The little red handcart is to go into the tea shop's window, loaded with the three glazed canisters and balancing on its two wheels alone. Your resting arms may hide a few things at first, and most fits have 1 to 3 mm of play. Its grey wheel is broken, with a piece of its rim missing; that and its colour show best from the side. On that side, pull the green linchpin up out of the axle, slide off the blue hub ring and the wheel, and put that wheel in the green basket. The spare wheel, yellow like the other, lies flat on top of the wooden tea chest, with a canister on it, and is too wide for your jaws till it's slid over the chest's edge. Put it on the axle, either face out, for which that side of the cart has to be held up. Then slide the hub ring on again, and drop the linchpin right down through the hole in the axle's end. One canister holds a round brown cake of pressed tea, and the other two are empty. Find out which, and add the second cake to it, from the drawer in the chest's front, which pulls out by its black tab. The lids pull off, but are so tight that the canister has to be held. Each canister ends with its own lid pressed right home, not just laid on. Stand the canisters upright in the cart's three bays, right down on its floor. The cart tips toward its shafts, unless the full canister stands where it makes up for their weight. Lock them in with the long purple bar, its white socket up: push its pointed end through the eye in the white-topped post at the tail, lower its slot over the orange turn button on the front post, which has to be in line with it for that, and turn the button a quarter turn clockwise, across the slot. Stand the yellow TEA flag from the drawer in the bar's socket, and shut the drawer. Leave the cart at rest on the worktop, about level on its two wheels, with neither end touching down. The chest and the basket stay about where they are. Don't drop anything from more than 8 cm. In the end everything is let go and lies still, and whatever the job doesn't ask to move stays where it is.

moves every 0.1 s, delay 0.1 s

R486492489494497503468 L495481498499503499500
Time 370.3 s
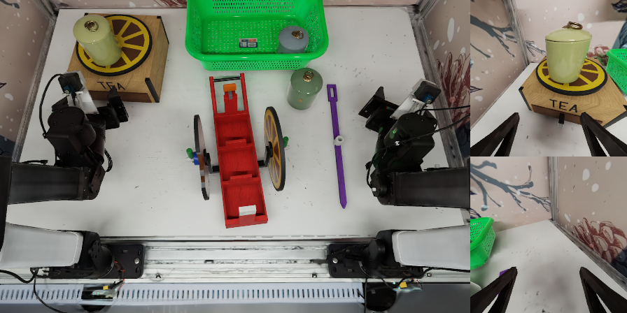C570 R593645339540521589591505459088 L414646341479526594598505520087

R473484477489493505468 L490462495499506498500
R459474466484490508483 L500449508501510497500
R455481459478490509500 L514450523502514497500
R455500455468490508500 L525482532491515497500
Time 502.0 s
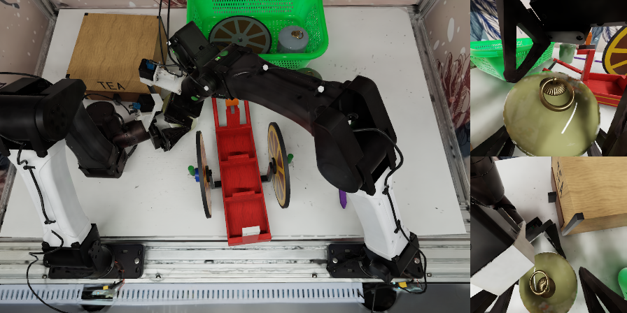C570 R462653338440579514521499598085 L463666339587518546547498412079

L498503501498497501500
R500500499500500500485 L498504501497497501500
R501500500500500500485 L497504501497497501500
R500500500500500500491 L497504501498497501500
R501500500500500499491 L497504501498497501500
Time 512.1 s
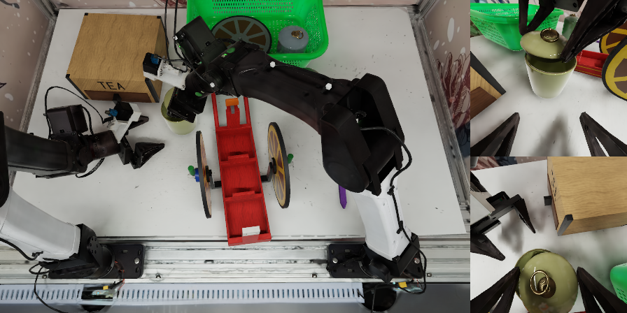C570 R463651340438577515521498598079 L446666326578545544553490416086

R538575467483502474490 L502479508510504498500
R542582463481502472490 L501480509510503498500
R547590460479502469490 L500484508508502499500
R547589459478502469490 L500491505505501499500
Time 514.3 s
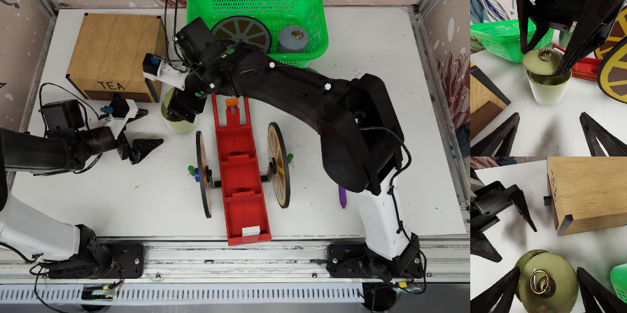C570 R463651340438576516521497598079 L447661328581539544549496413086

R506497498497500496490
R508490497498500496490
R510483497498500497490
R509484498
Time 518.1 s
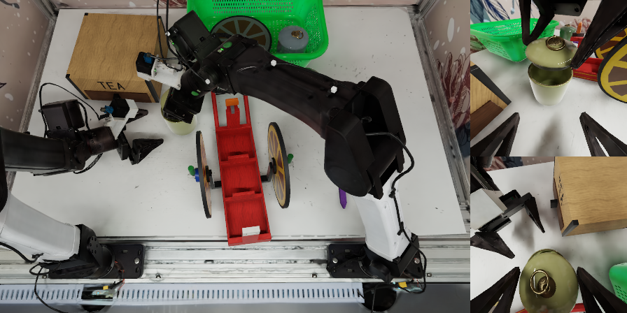C570 R463646337439578513519498598079 L447661328581539544550496413086

R497516499498502498490
R498516498498502497490
R498515498498502497490
R498515498498502497490
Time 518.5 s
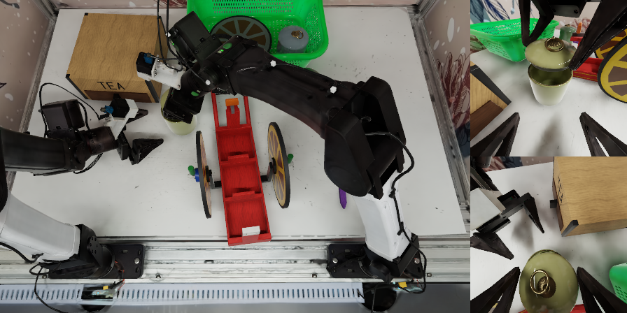C570 R463647337439578514520498598079 L447661328581539544550496413086

R498515498498501498490
R498513498
R498507498
R499502499
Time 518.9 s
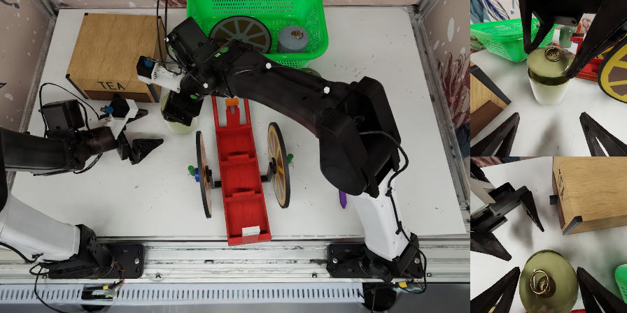C570 R462650337441579513521499598079 L447661328581539544550496413086

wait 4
R499501500
R498503500502500500490
R498507500
R498510499
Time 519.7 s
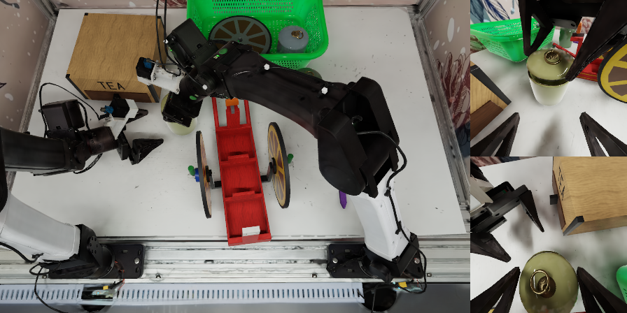C570 R462651336441579514521499598079 L447661328581539544550496413086

R499509500
R500510501
R500508501
R501507500
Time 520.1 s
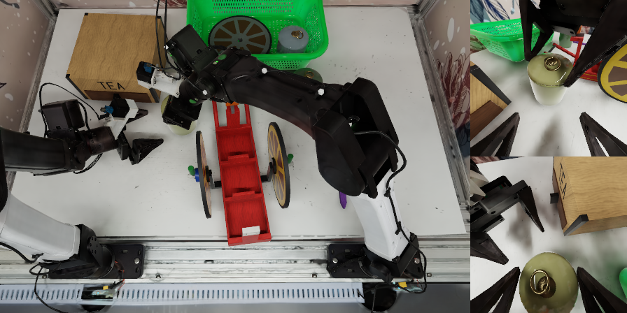C570 R461653336440579515521498598079 L447661328581539544550496413086

R501507499
R502507499
R502507499
R502507499
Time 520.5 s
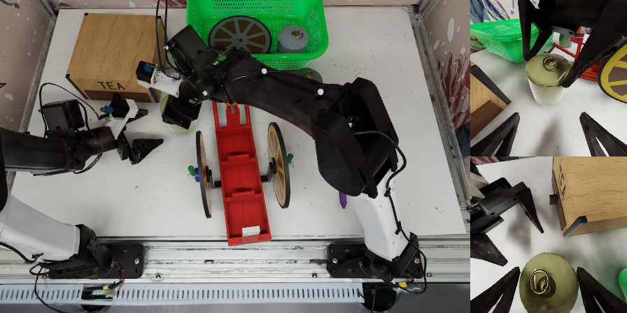C570 R461653337439578515521497598079 L447661328581539544550496413086

R502507499
R502507499
R502507498
R502506499
R502506498
R502506498
R502506498
R502506498
R502506498
R502506499
R502505499
R508515494496500495490
R514524491494500492490
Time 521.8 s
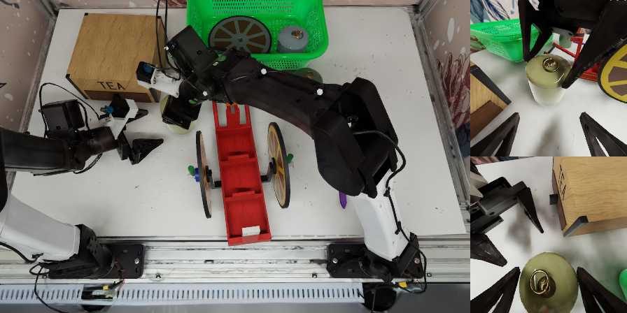C570 R461653337439578515521497598079 L447661328581539544550496413086

R520532487492501488490
R527542484490501484490
R532550480488501481490
R537559476485502478490
R543568472483502475490
R549577469481502471490
R553584466479502468490
R557591463478503466490
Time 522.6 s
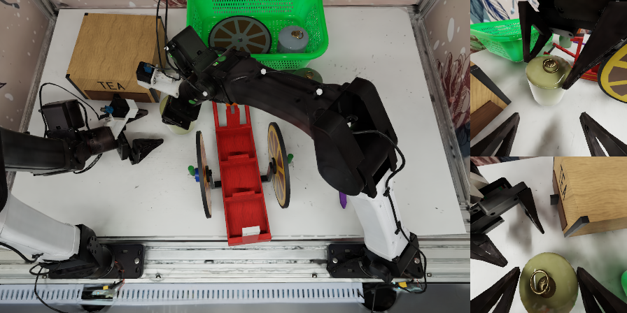C570 R460653336439578515521498598079 L447661328581539544550496413086

R557590463478503466490
R556588463479502467490
R556588463479502467490
R556588463479502467490
R556588463479502468490
R556588463479502468490
R556588463479502468490
R556588463479502468490
R556588463479502468490
R556588463479502468490
R556588463479502468490
R556588463479502468490
R545570470483502474490
R534551478488501481490
R524534485492501487490
R513516492496500493490
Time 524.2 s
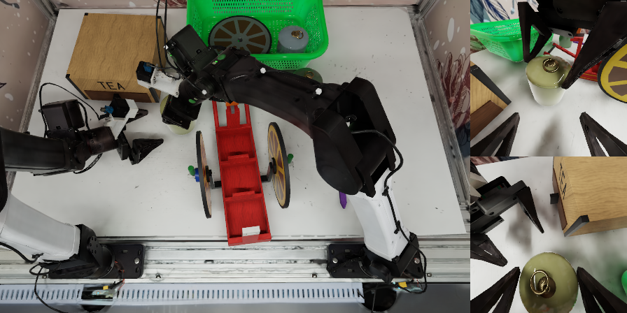C570 R461653337439578514521499598079 L447661328581539544550496413086

R507508495498500496490
R501497500500500500490
R502498499
R503499499
R503499499500500499514
R503499499500500499510
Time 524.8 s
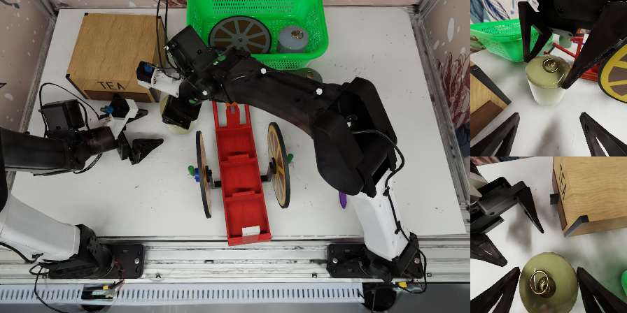C570 R461653337439578514521498598079 L447661328581539544550496413086

R503499499500500499507
R499490502
R495481504503500504500
R495480504503500504500
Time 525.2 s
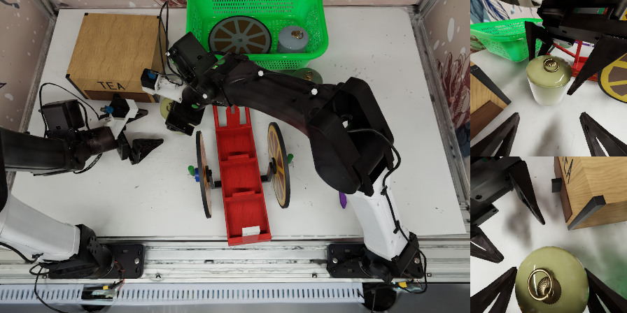C570 R463658335443581512521500598087 L447661328581539544550496413086

R495481504503500504500
R495481504503500504500
R497489505503500504500
R500497504502499503500
R500498504502499503500
R501499503502499502500
